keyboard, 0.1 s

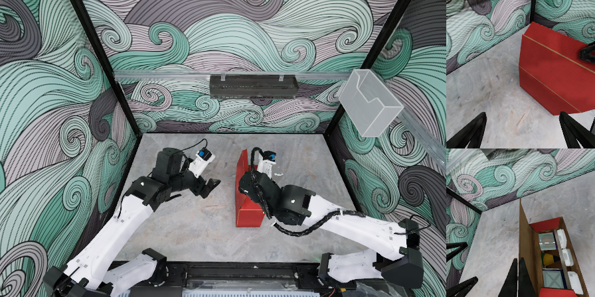R 86 584 379, -23 51 83, 90 43 -1, 3. L -52 602 392, 61 57 56, 68 0 -74, 90. Camera 884, 0 76 65, 100 0 0

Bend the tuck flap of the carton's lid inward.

R> d1 f1 j5 x3
